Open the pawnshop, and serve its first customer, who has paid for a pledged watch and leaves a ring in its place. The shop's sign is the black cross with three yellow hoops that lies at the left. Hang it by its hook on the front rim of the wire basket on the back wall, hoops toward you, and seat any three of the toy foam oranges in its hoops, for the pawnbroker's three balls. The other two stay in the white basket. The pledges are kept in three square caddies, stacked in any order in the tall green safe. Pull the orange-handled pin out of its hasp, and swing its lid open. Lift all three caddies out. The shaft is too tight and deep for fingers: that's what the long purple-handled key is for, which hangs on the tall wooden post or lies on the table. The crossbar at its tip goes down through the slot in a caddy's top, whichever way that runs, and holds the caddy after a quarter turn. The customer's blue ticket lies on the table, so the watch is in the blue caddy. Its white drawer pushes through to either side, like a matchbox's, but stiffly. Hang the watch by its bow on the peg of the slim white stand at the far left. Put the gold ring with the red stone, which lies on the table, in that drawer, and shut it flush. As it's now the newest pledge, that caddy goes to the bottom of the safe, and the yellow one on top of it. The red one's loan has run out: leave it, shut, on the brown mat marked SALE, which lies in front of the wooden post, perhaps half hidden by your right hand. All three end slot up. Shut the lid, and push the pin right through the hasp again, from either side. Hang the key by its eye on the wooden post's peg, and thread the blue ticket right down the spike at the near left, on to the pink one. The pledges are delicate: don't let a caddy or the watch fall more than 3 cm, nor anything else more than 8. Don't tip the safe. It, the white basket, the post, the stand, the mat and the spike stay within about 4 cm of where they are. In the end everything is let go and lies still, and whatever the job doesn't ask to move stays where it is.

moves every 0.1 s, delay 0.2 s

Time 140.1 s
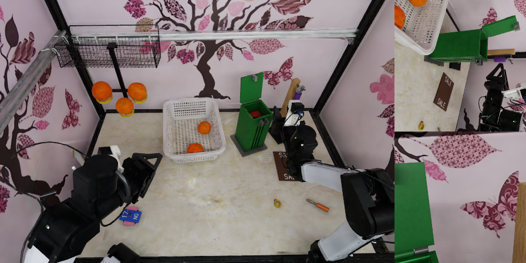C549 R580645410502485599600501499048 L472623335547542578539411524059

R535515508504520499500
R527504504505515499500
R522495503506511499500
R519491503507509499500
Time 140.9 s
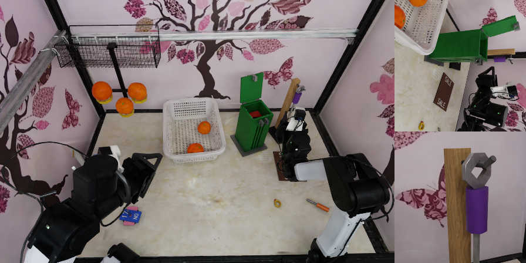C549 R592658414526487596596500474048 L472623335547542578539411524059

R511490505505505499500
R511492505505505499500
R511491505505504499500
R509488504505503499500
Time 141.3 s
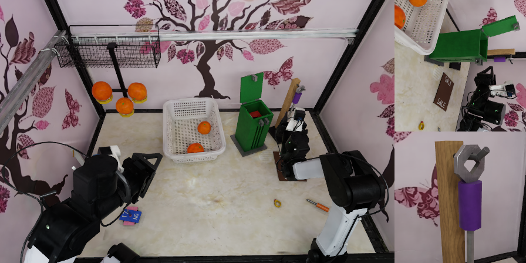C549 R594660415529487595596500470048 L472623335547542578539411524059

R508485502505502499500
R507483502505502499500
R506483502505502499500
R506483502505502499500
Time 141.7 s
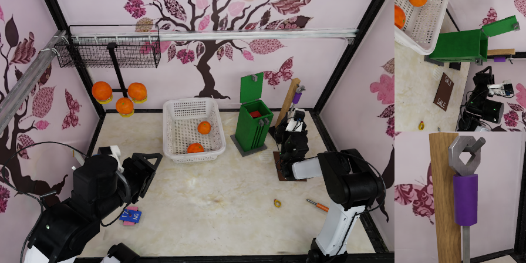C549 R594661416530487594595500469048 L472623335547542578539411524059

R505486501504501499500
R504491500503501499500
R502495500
R500496500
